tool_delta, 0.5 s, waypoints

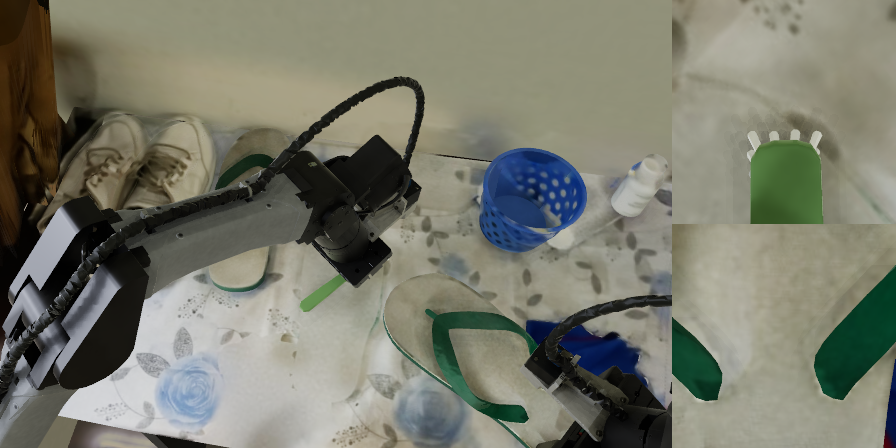R 242 681 168, -28 89 35, 68 -7 73, 73. L 33 764 405, 24 95 18, 64 -2 -76, 25. Camera 799, 0 85 52, 100 0 0

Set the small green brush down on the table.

R500500500500500500459 L501497508502501500475
